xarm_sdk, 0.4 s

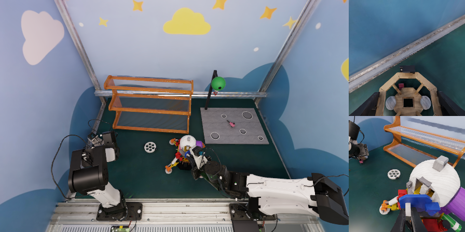R 192 -12 185, 74 58 -35, 62 -78 2, 6. L 306 480 49, 40 69 -60, 85 -52 -3, 78. Camera -138 74 882, 64 -2 -77, 0 -100 2
right.set_servo_cartesian([192.4, -11.8, 184.8, 176.7, -69.3, 41.6])
right.set_gripper_position(58)
left.set_servo_cartesian([305.8, 479.7, 49.0, -177.0, -53.0, 56.2])
left.set_gripper_position(708)

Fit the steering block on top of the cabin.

right.set_servo_cartesian([205.0, -10.4, 183.5, 180.5, -69.6, 16.9])
right.set_gripper_position(0)
left.set_servo_cartesian([305.4, 479.6, 49.0, -177.0, -53.0, 56.2])
left.set_gripper_position(562)
